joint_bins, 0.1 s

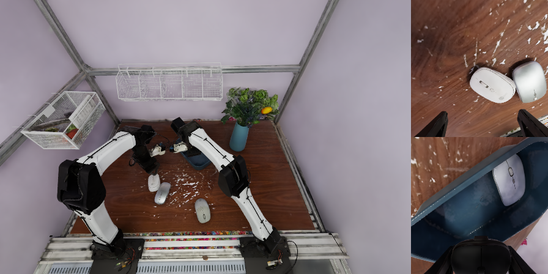R joints 40 141 141 -78 16 -62, 431 -4 115, 35 -9 -93, 93 18 33, 56. L joints -14 108 88 -75 1 27, 322 222 97, -11 -1 -99, -65 -75 8, 82. Camera -46 -59 798, 63 0 -78, -1 -100 0

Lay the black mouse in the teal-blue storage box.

127 127 126 132 126 113 103 128 128 128 128 128 87 239
